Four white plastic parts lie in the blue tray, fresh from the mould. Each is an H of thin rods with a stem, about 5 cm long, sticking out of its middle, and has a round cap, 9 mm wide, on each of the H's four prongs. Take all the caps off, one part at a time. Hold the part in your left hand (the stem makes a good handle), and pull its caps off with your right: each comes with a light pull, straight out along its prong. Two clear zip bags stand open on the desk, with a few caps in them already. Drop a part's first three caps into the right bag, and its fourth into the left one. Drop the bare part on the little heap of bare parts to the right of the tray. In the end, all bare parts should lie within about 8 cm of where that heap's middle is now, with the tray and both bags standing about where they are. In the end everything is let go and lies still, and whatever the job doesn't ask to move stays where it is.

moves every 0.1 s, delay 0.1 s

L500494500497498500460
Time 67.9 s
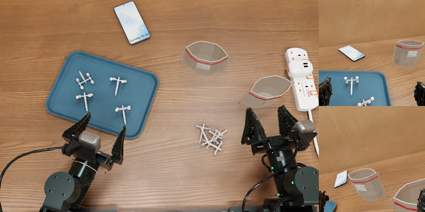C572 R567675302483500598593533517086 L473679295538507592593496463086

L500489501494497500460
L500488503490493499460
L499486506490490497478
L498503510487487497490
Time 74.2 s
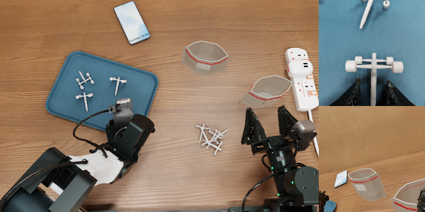C572 R567675302483500598593533516086 L479725312489569572599500515025

L500500500500500500476
L500500500500500500494
hold
hold
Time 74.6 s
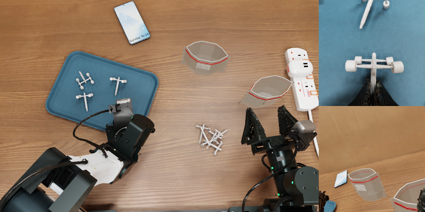C572 R567675302483500598593533516086 L479725312489569572599500515004

hold
L500493500502503501498
L500487500504505501498
L502475501507510502497
L505465503510513503498
L516463508513517504498
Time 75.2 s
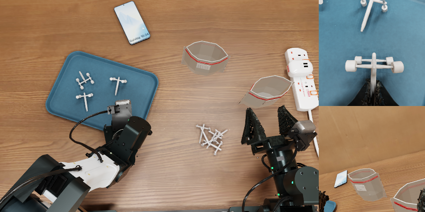C572 R567675302483500598593533516086 L478721312492566575600501510004

L524467510514520506498
R500498504498498498460 L533476510513521508498
R500497508495496496460 L539481509513522509498
R499495507496496496465 L532490505508517508498
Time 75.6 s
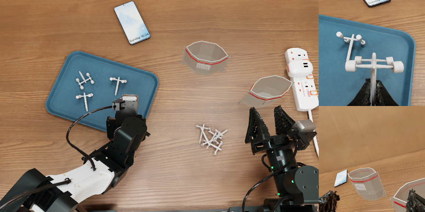C572 R567678303482505598593533515046 L487709317507549587599503490004

R496483509496492494482 L532495505507516509498
R496474513496489491492 L539488509510518507498
R496476512497491492500 L534489508508515505498
R493476514496487490500 L538486510509516506498
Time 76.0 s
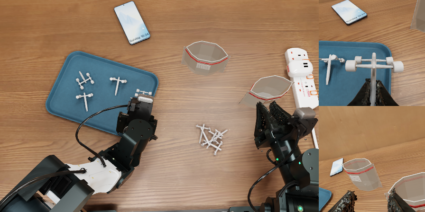C572 R568677307478517596594530516029 L495709319516544589596512476004

R493476517494485489500 L544481513512518505498
R496477515496488490500 L539483511510516504498
R494478516496486490500 L540484510510517505498
R495479518494485489500 L545482511512519505498
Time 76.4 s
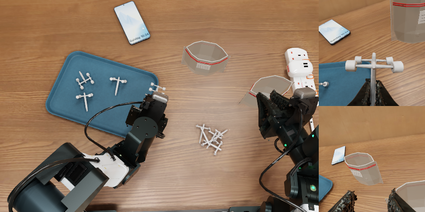C572 R567675311469530590594526524029 L503706322527536590592519465004

R497479517497487491500 L540483509510516503498
R497479519498486490500 L542484509510517504498
R497482520495484490500 L546482510512519504498
R498478519499486492500 L541483508511516503498
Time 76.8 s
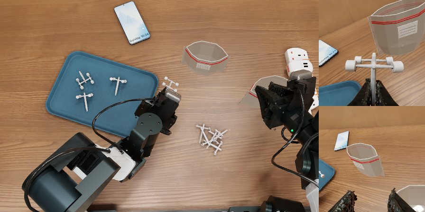C572 R566673317461546580592523532029 L513702326538527588585527455004

R499481521498485492500 L543483507511518504498
R499483521495483492500 L547482508512520504498
R500481521499486493500 L541483507511517503498
R500484523500484493500 L542482506512518503498
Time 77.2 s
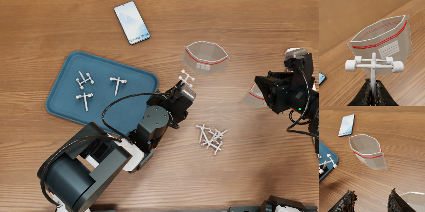C572 R567673323453557567588523542029 L524699329550521584576535446004

R499487524496482494500 L545481507513519504498
R500487523499485496500 L539483506511516503498
R500489525500484496500 L541481506512518503498
R499490525496482497500 L544480507513520503497
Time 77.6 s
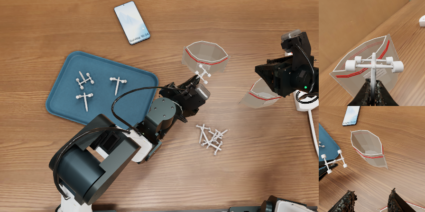C572 R566672328447566553582525551029 L533696332562515577566544439004

R500490525499485498500 L538482506511517502497
R500494524501485498500 L537483506512517503497
R498493520500486499500 L536485507511516504497
R498492522501487500500 L534487507510515504497
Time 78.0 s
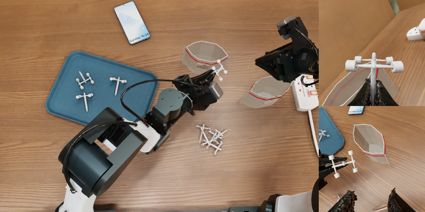C572 R567673335442572538575529559029 L544692335573509568554553435004

R498495518501489500500 L530487505510514503498
R498494514502491500500 L526488504509513502497
R498493513503492501500 L524490504507511502497
R497494511503493501500 L521491503506510502497
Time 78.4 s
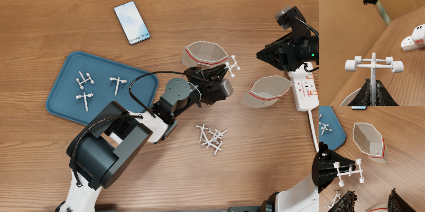C572 R568673338440574532571531563029 L551690336579506561546559434004

R496495510502495501500 L518491502505508501497
R496495508502496502500 L516492502504508501497
R496495506503497502500 L515493503504507501497
R496495505503497502500 L514492503504507500497
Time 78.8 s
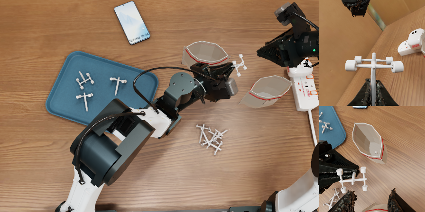C572 R568673339440574529570531565029 L555689337583505555540563433004

R495495505502497502500 L514492503504506500497
R495495505502498502500 L512494502503505500497
R496496504502498502500 L509495502502504500497
R496498502 L507495501501503500497
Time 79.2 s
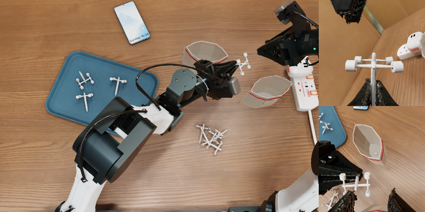C572 R568672340439573530568530566029 L557688337585504552537565434004

R497498502 L507495502
R498499501 L506494502
L506493502
L505496501
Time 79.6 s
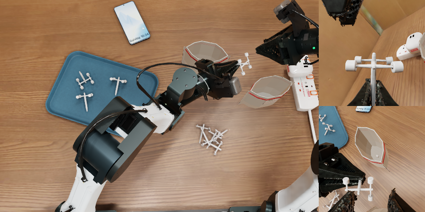C572 R567672341438572530567531567029 L558687338586504551536566434004

L503499500
hold
hold
hold
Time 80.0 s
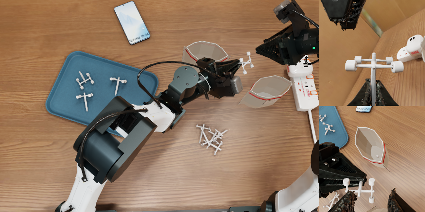C572 R567672341438572530567531567029 L559687338586504550536566434004

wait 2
R496505501 L500496500
R491509502 L500493500
R492510499 L500492500
R495511494495502501500 L500490500
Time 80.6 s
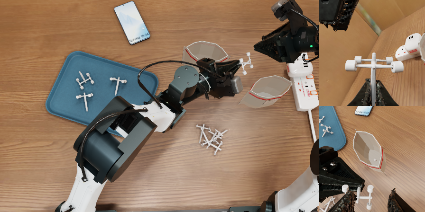C572 R565672343437572531566527570029 L559688338586506550535565433004

R497513495496503501500 L500489500
R495516496496502500500 L500489500
R493516495495502500500 L500490499
R494512495496502500500 L500491499
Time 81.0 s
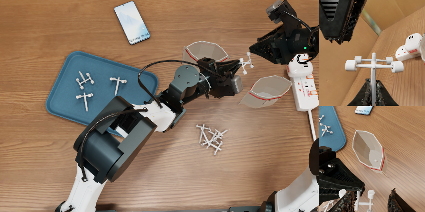C572 R563675343437571531566528570029 L559688338586505550535565433004

R497512495496503500500 L500491499
R497513494496503500500 L499491499
R497512494496503500500 L500491499
R496512494496503500500 L500493499
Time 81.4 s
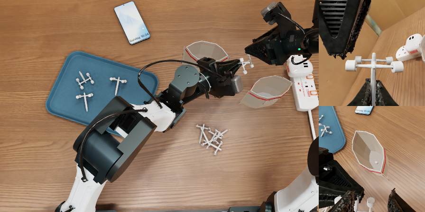C572 R562678344437571531566528570029 L559686338586504550535566433004

R497511494496503499500 L500498500
R498509493496503499500
R500506493496502499500
R502505494497503499500
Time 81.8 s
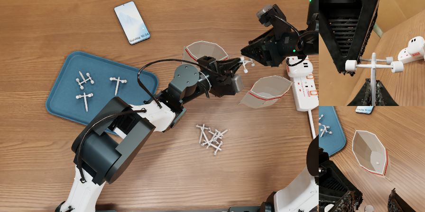C572 R560680344436571530566529570029 L559685338586504550536566434004

R502504494497503499500
R502505494497503499500
R502504493497502499500
R502502495498502498500
R502498497
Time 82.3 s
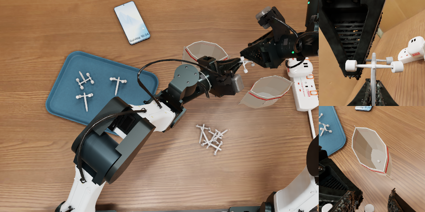C572 R560681343437572529567531568029 L559685338586504550536566434004

R501497497
R500497498
R500498498
hold
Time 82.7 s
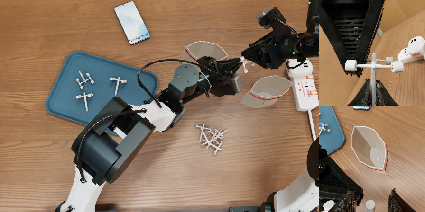C572 R561681343438573530568530567029 L559685338586504550536566434004

hold
hold
R500500500500500501472
R500500500500500501472
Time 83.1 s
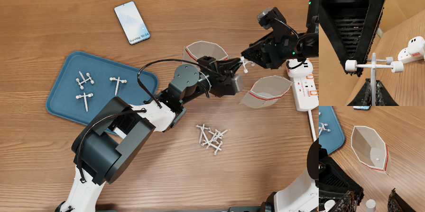C572 R561681342438573530568530567019 L559685338586504550536566434004

R500500500500500501492
R500500500500500500493
R500500500500500500493
R500500500500500500493
R498498506499500500493
R496496511498500501493
R494492516
R492489520
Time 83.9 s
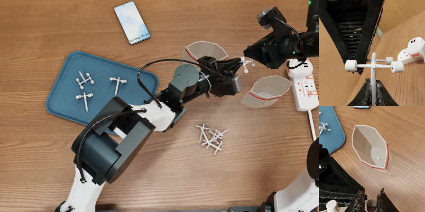C572 R561680343438573529568531566008 L559685338587503550536566434004

R491488521 L499502499
R493489520 L499502499
R501487518 L499502499
R508484515500500501493 L499502499
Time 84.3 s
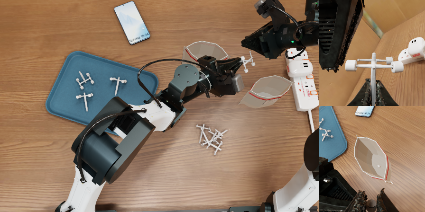C572 R558674347438573528567531567008 L559685338587503550536566434004

R519489503505500499493 L499502499
R527495491508499498493 L500502499
R525499490507499498493 L499502499
R523504487509498496493 L499502499
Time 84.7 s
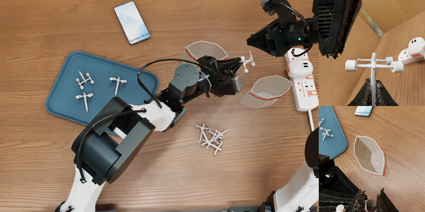C572 R564673345439574530569530566008 L559685338587503550536566434004

R521513485511497495493 L500502499
R525523479510498494493 L500502499
R521517485507499495493 L499502499
R521518485507498495493 L499502499
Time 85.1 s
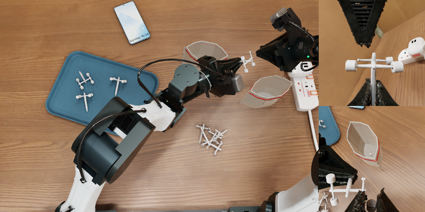C572 R569679338442573535569522569008 L559685338587503550536566434004

R523520485510498494493
R527525480510498493493
R526525478510497493493
R525525477511496494493
